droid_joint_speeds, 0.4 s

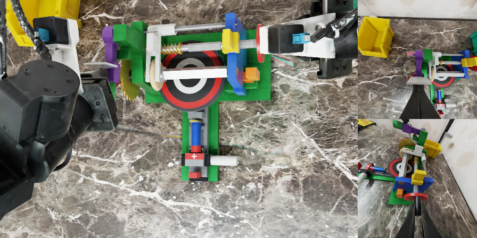R joints 2 123 94 -43 -60 -86, 451 -142 119, 13 87 -48, 96 0 26, 13. L joints -36 101 89 -47 -19 -31, 393 97 185, 60 0 -80, 1 -100 1, 0. Camera 299 -189 692, 7 32 -95, 3 -95 -32

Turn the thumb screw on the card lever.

[0.00, -0.01, -0.03, -0.02, 0.01, -0.03, 1.00, 0.00, 0.00, 0.00, 0.00, 0.00, 0.00, 1.00]
